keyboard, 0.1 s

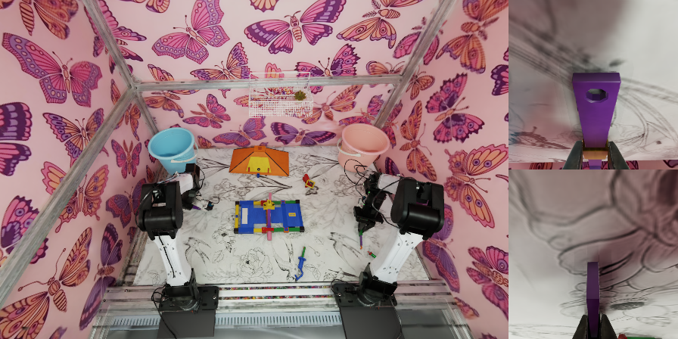R 435 856 362, -11 92 -37, 96 0 -26, 8. L -336 856 489, -42 90 9, -21 0 -98, 18. Camera 872, -1 78 63, 100 2 0

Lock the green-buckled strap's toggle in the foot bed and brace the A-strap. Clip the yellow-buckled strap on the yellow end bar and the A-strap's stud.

R> a1 r11 s1 x8 L> d1 r11 s1 x15
